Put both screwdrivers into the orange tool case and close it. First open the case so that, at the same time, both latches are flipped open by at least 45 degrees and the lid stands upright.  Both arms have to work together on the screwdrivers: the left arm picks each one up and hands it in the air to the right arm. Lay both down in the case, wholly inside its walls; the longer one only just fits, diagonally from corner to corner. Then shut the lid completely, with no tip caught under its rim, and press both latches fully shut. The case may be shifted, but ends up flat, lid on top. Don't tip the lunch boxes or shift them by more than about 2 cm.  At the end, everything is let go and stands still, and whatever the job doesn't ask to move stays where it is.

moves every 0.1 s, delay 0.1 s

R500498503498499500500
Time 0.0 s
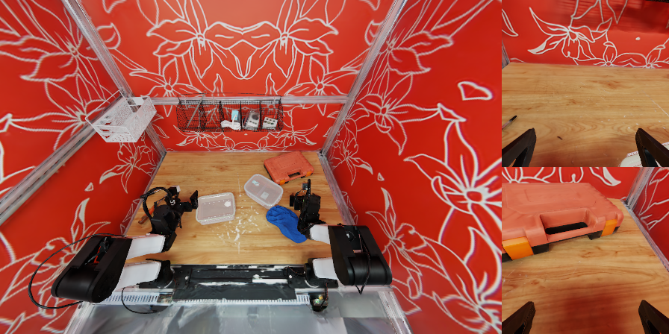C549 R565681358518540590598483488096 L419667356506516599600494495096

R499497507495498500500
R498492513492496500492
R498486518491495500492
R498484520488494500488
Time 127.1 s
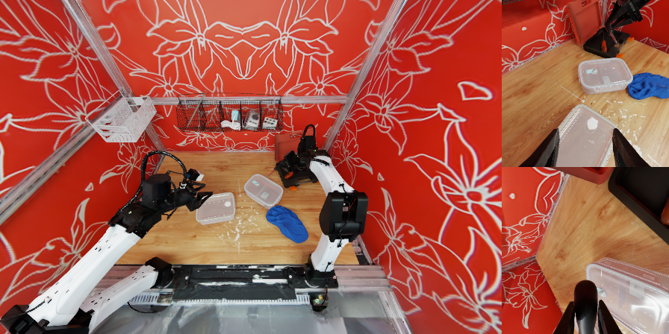C549 R541651389453573550552569449020 L457636337562547563571501430051

R558539524491511493490 L498503498
R554541521491509494490 L499501499
R549543519491508495490
R546543518491507495490
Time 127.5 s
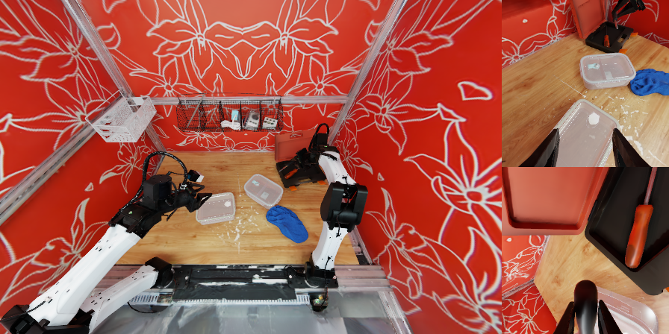C549 R559657398462576553548565441020 L456638336560550563572501430051

R545544517492507495490 L501498500
R545546517492507496490 L501498500
R545547516492507496490 L501498500
R546548517492507496490 L501498500
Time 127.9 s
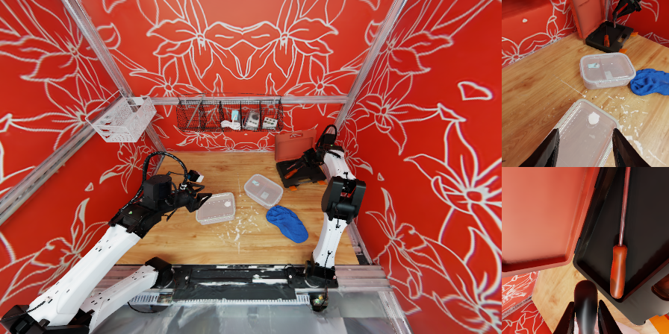C549 R573664406469578554545562436020 L456638336560550563572501430051

R545549516492507496490 L501498500
R544549515492506497490
R535545509492505497490
R528542505492504498490
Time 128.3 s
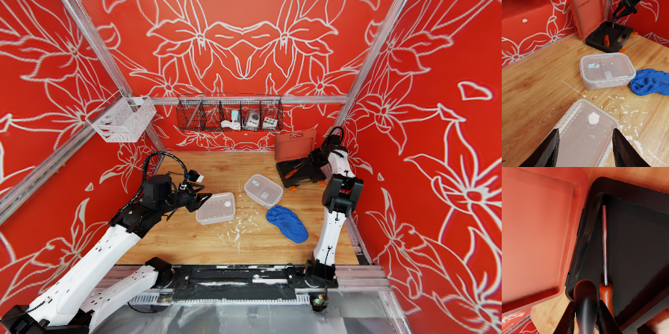C549 R586672414475579556542560432020 L456638336560550563572501430051

R515535498492502499490
R508529496493501499490
R504527494493500499490
R503526494493500499490
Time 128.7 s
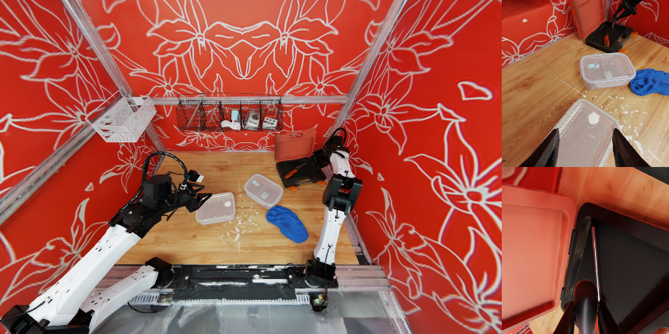C549 R589674415477580555541559431020 L456638336560550563572501430051

R503526494493500499490
R503526494493500499490
R502524495494500500490
R502518496495500500490
R501508497
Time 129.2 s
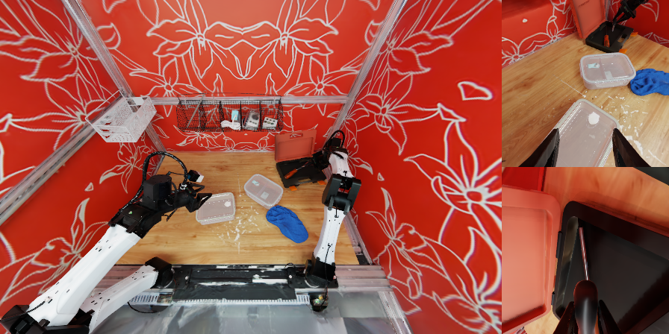C549 R590681414477583550541555427020 L456638336560550563572501430051

hold
R501496501
R501495501
R501495501
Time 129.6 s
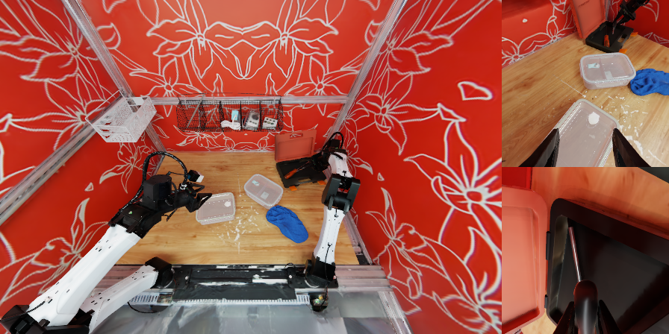C549 R590681413478584549542554427020 L456638336560550563572501430051

R501497501
R500498500
R500498500
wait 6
R498505499
R497512499499500499490
R495521497499501498490
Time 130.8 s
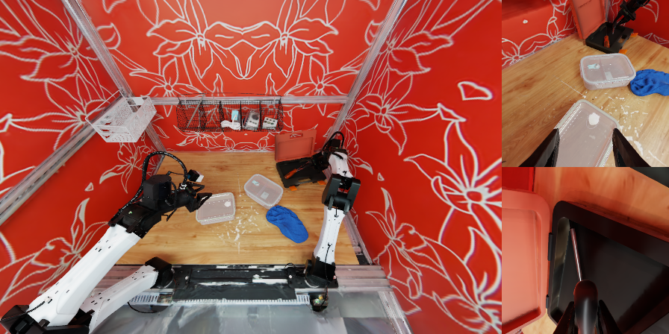C549 R590682413478584549541554427020 L456638336560549563572501430051

R494525497498501497490
R496522499499501496490
R498510504501501496490
R497507507502500497490
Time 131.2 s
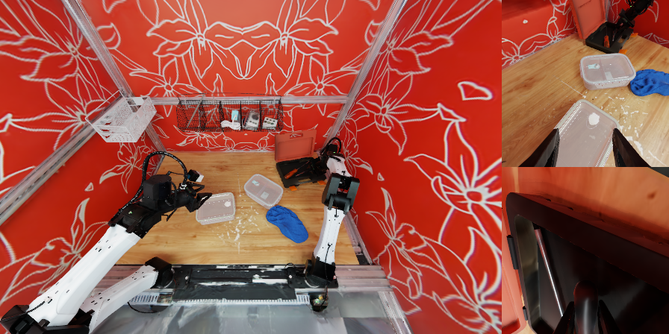C549 R591691411480586546541550424020 L456638336560549563572501430051

R496509505
R495510503
R494510501
R494511500499500499514
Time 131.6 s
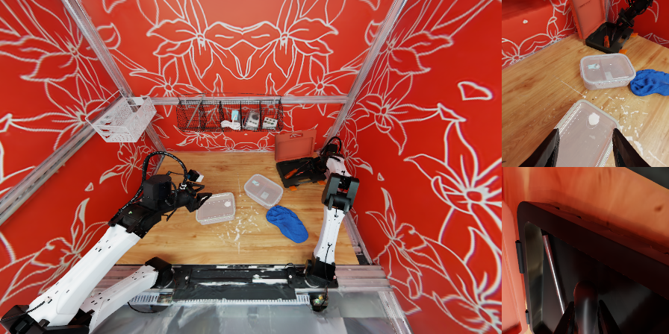C549 R591690412481585548542552425020 L456638336560549563572501430051

R494511499498500499514
R494510499498500499513
R494509499
R494509499
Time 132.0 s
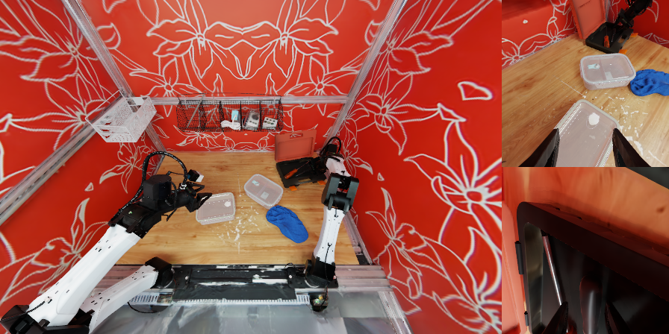C549 R590691413481586548543551426033 L456638336560549563572501430051

R496508498
R500500498
R502493496
R504477493
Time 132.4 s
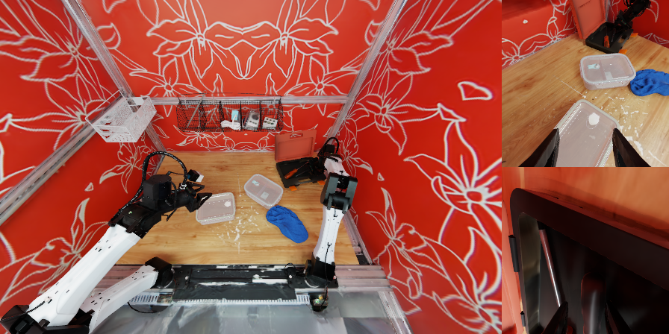C549 R589692412481586548543551426033 L456638336560549563572501430051

R505462490
R503445491503502502500
R500429495508503502500
R492419505518505505500
